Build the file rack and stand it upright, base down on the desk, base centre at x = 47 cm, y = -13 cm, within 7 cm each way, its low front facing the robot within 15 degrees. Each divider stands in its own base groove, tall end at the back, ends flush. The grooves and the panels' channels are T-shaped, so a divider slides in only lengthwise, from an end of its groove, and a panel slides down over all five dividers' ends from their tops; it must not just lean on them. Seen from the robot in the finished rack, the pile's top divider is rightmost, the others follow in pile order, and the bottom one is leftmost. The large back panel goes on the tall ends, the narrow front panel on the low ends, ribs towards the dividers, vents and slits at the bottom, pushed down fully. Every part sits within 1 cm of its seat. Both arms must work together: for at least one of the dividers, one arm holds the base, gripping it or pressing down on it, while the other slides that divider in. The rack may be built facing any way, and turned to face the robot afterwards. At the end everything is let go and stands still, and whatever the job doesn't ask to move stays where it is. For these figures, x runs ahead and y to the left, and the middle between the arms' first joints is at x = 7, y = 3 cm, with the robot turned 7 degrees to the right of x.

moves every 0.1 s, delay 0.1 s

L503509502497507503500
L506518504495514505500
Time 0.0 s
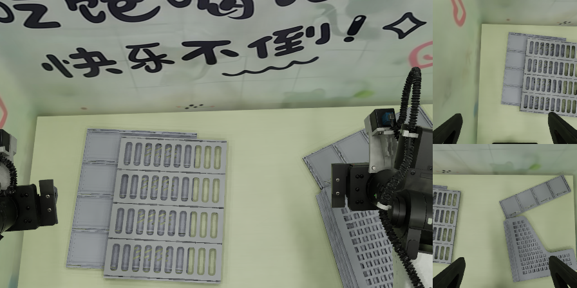C568 R559688310496587550600502506094 L422689301498588548600499507094

L508526505492520508500
L510529508492524510500
L510528510492526511500
L508527510493527511500
L507527509493527512500
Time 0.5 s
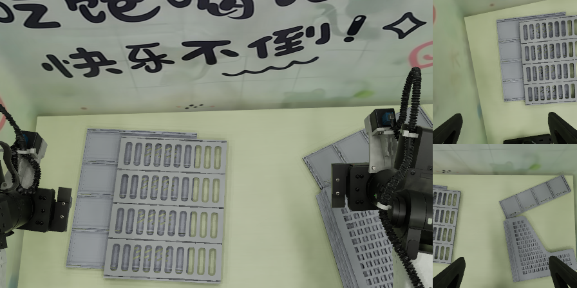C568 R559688310496587550600502506094 L426699302503592538599504484094

L507528508493527512500
L508529508493527512500
L507529508493527512500
L507529508492527512500
L506528508492527512500
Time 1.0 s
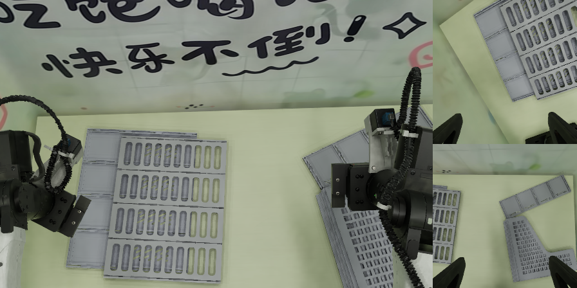C568 R559688310496587550600502506094 L429710304503596528588511454094

L506528508492527512500
L506529506492527512500
L507530505491527512500
L507530505491527512500
L506530506491527512500
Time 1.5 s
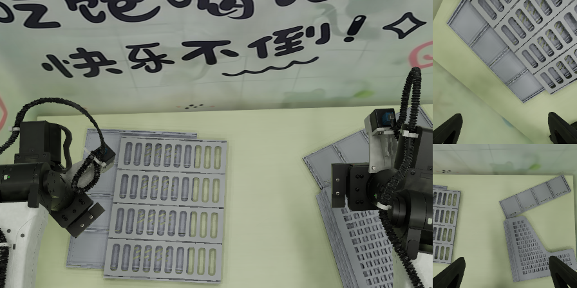C568 R559688310496587550600502506094 L433721307499599517568513428094

L506530505491527512500
L505530504491527512500
L506530504490527512500
L504530503490527512500
L502531503490526511500
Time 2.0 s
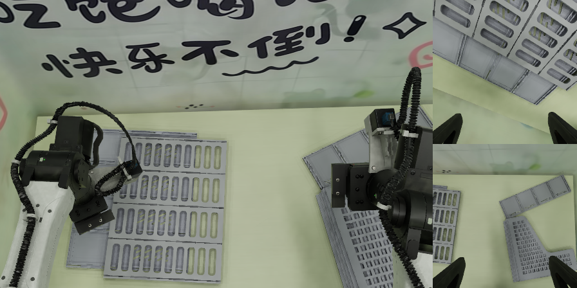C568 R559688310496587550600502506094 L436732310492599509541511410094

L495532501490525511500
L489533499490523510500
L482533498491521510500
L479530497493518508500
L478526497494515507500
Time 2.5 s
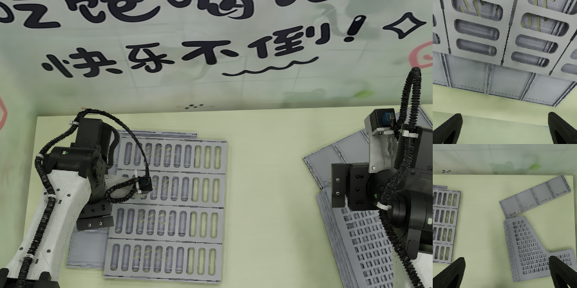C568 R559688310496587550600502506094 L435743312484599503515506401094

L482517497495510505500
L483514497496508505500
L485514496495508505500
L485515494494507505500
L485514493494506504500
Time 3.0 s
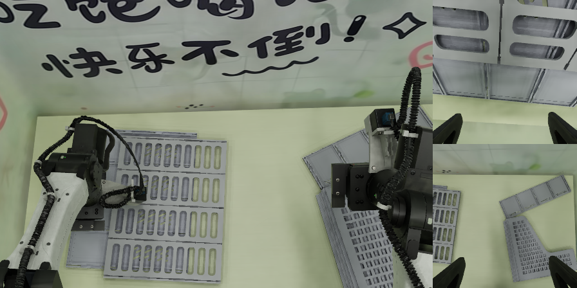C568 R559688310496587550600502506094 L431749313481598504504505400094

L486513493494505504500
L487512492494505504500
L487512492494505504500
L487513491494505504500
L489510491494504503500
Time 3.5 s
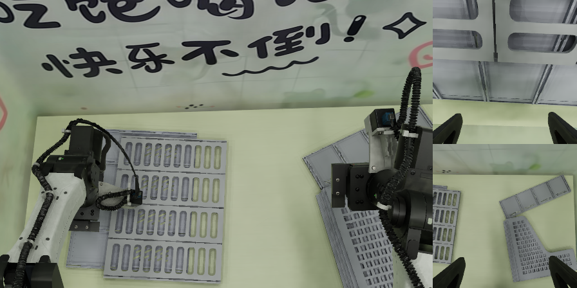C568 R559688310496587550600502506094 L428752313479598504500504400094

L491508492495503503500
L493506492495502503500
L493506491495501503500
L493506490494501502500
L494506490494501502500
